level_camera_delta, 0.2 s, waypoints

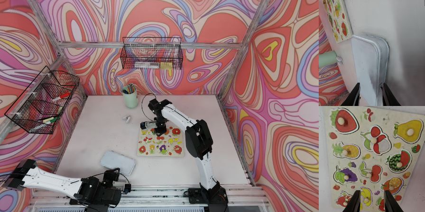R -5 797 458, -12 99 -4, -10 3 99, 35. L -227 840 229, 23 67 70, -25 74 -63, 34. Camera 895, 0 76 65, 100 0 0

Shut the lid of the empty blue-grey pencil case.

R500500500500500500501 L503477492500499497501
